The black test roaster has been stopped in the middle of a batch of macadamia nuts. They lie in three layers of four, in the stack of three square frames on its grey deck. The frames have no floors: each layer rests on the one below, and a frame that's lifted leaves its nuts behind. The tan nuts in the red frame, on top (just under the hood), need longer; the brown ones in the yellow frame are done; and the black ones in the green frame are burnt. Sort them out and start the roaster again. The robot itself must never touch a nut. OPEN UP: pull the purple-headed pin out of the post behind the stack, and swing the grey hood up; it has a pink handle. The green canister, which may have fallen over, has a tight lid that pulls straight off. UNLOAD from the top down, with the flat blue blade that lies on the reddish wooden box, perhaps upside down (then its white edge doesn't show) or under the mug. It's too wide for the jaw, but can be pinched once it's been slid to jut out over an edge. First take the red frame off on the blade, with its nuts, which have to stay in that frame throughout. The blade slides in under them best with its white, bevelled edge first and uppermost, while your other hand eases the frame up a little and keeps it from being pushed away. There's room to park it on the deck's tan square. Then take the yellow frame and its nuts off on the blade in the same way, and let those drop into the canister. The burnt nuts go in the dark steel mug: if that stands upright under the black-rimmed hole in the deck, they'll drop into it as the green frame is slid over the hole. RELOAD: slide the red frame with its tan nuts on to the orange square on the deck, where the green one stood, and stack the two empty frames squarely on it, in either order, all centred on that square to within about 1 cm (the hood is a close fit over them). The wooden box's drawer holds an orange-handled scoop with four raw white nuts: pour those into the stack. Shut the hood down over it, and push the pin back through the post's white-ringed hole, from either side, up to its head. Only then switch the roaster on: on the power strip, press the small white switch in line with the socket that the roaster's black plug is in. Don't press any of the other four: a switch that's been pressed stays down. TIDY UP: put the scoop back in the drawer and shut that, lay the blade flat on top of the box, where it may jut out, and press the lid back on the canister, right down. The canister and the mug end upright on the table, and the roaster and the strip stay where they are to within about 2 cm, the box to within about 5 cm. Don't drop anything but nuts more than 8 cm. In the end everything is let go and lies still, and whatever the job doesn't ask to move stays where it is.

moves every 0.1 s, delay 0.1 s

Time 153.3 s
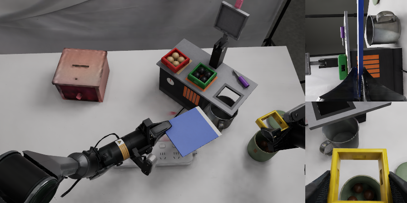C559 R579670333464571561588503548063 L506676336582514555488599493004

R469479523500491501490 L461503518498494501497
R468483523499491501490 L461502518498494501497
R468486523498492501490 L461502518498493501497
R468487523499492501490 L461502518498493500497
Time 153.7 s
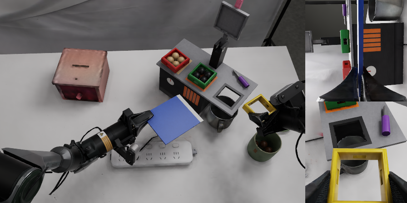C559 R568663341458570558582502557063 L493674343578512561490599493004

R467488524499492501490 L461502518498493500497
R468489524499493500490 L462502518498494500497
R467490525499493500490 L462501519498494500497
R467492526499493500490 L462500520498493500497
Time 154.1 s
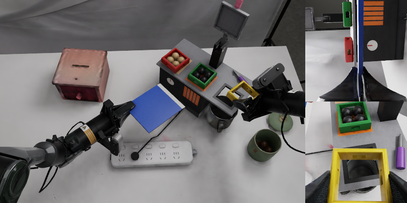C559 R558659350453570554577502564063 L480673349573511567492599492004

R468492525500493500490 L463499521499493500497
R470494525500494499490 L462499521499493500497
R471494524500494499490 L461500521499493500497
R473495523500495499490 L462501521499494500497
